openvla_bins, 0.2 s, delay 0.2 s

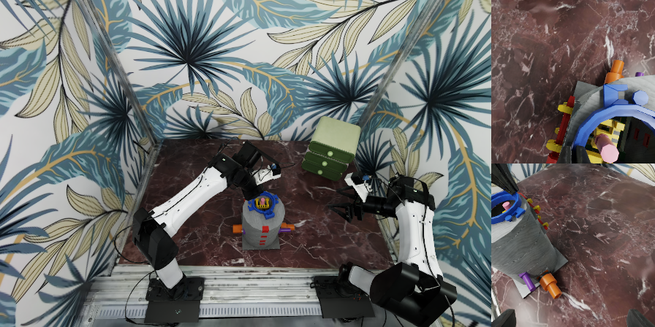R 320 124 718, -75 -5 66, 59 -50 63, 83. L 51 101 754, 46 41 79, 32 75 -58, 3. Camera 890, 2 -61 -79

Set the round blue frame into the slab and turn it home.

128 128 128 128 128 128 240 129 128 128 129 134 136 0
